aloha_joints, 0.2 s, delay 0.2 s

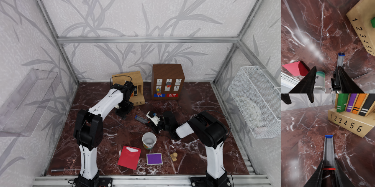R joints 33 119 45 44 -25 -13, 358 6 14, 44 77 -46, 87 -50 0, 27. L joints -24 115 99 -72 0 -84, 359 147 110, 3 -2 -100, 86 -51 4, 52. Camera -119 59 889, 64 0 -77, -1 -100 0
[-0.413, 1.999, 1.728, -1.258, 0.008, -1.459, 0.56, 0.571, 2.079, 0.781, 0.768, -0.432, -0.234, 0.29]

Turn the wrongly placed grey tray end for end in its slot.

[-0.414, 2.016, 1.737, -1.293, -0.002, -1.468, 0.55, 0.571, 2.079, 0.781, 0.768, -0.432, -0.234, 0.00]
